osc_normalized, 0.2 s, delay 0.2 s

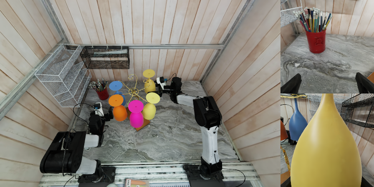R 488 -16 202, 11 99 0, 99 -11 7, 82. L 373 313 117, 97 5 -23, 7 -100 6, 93. Camera -51 62 801, 63 -1 -77, -2 -100 0

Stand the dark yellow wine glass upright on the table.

[0.030, -0.110, 0.007, -0.003, 0.195, -0.053, -0.65, 0.000, 0.000, 0.000, 0.000, 0.000, 0.000, -1.00]
